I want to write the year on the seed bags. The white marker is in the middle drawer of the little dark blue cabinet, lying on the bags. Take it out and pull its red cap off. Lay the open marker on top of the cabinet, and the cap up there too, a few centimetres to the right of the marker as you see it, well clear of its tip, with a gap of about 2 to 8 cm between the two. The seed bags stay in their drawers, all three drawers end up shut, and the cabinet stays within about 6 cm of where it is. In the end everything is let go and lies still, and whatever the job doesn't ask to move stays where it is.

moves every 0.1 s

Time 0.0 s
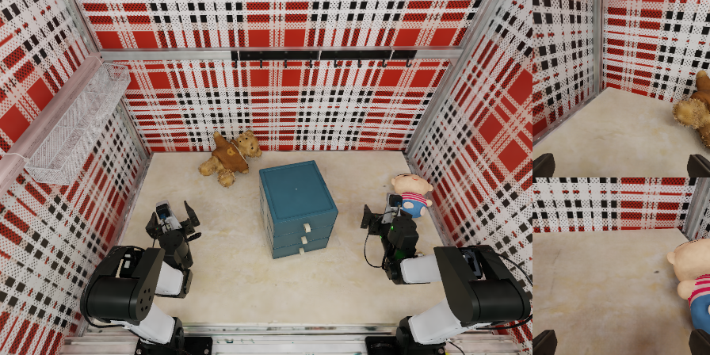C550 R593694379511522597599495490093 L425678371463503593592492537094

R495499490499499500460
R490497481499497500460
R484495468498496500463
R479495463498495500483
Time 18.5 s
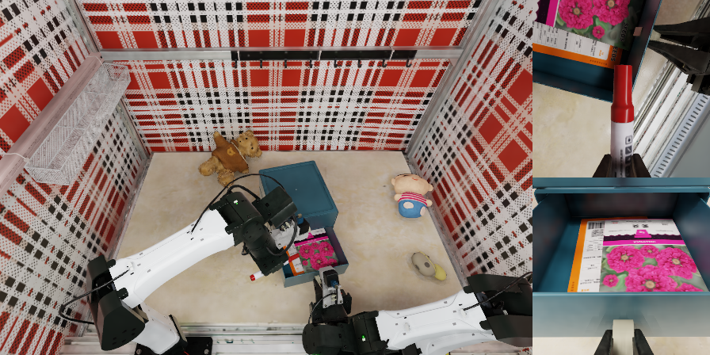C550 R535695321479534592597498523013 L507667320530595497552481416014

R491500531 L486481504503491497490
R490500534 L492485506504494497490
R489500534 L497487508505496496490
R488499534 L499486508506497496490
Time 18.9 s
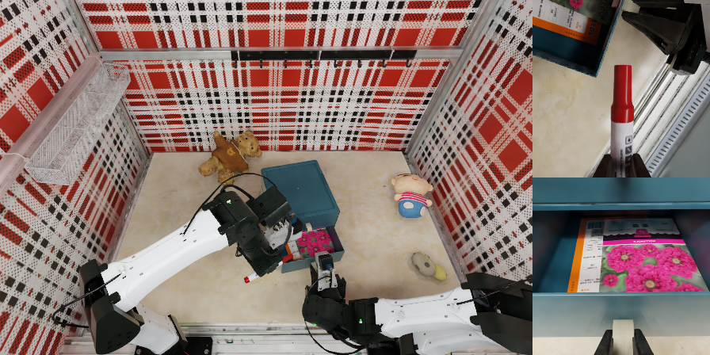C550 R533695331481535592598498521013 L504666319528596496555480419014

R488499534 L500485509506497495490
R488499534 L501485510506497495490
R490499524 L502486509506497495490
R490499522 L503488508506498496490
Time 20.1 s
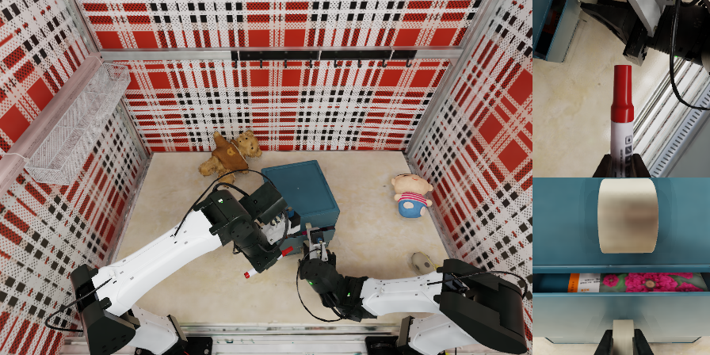C550 R530695347481535592598498521013 L504662321532595502557482420014

R493499514
R493499512
R494499509
R495500506
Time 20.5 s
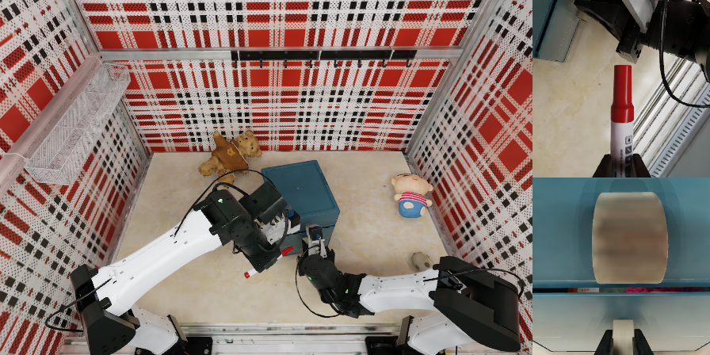C550 R530695349481535592598498521013 L504662321532595502557482420014

R495499505
R495499505
R495499505
R495500505
R495499505
R495499505
R494499507
R494499508
R494499509
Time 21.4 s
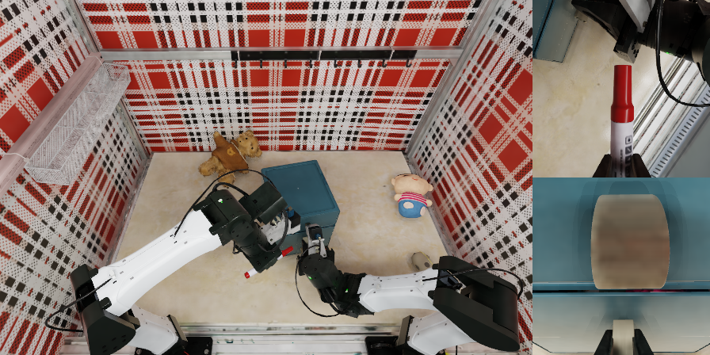C550 R529695349481535592598498521013 L504662321533594502556482419014

R494500509
R494500508
R494499507
R495499506
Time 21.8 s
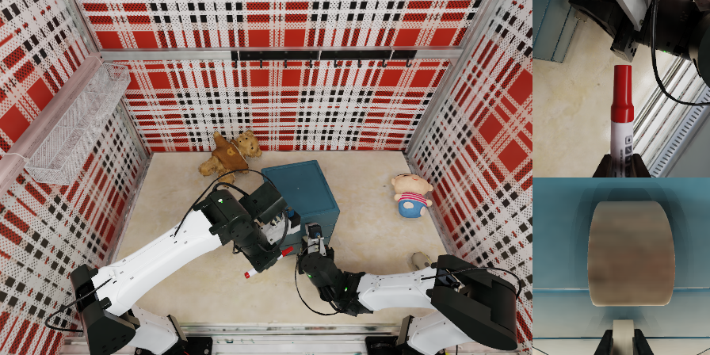C550 R529695350481535592598498521013 L504662321533594502556482419014

R495499506
R495500506
R495499506
R495499506
R495500506
R495500506501499499536
R495499506501499499536
R494498506501499499526
R492488505504499502500
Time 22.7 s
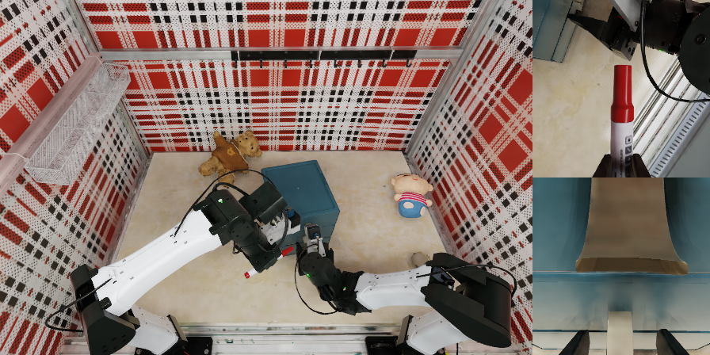C550 R530699350481538590597496522048 L504662321533594502556482419014

R492487505504499502500
R492487505504499502500
R494487500505498502500
R498488494506498501500
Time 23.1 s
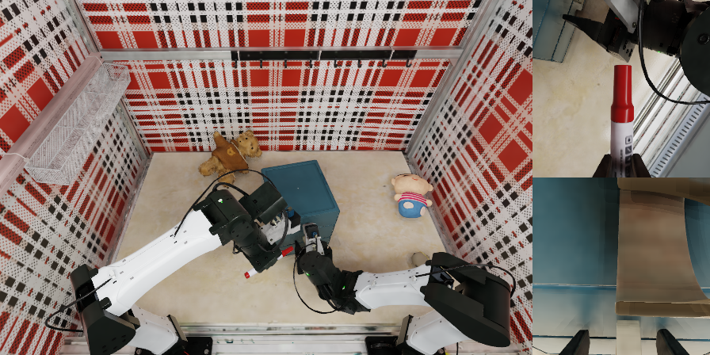C550 R529697351480537591597495524048 L504662321533594502556482419014

R502488481508494497500
R506486471510491495500
R510483468513488492500
R511481473515488490500
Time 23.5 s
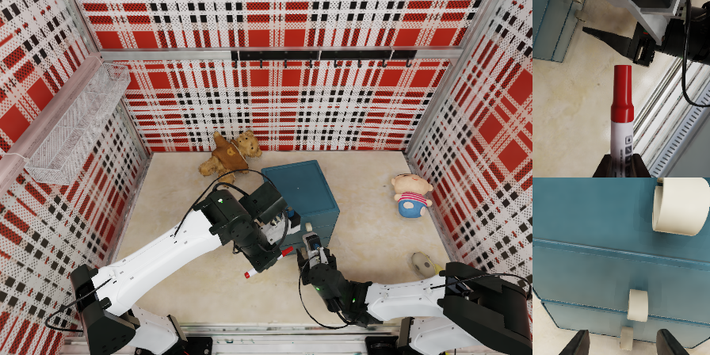C550 R529695343471531590593487534048 L504662321533594502556482419014

R511480480516487488500
R509479483517486487500
R507479484517485487500
R504480483516482487500
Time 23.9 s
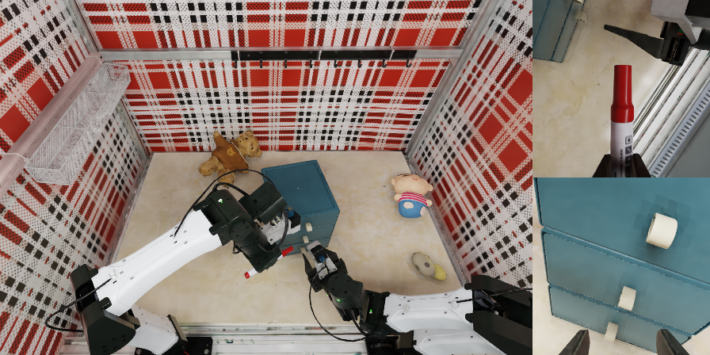C550 R533689339462521590585470543048 L504662321533594502556482419014

R502482482516481486500
R502483481516481486500
R502485481516481485500
R502487481515481484500
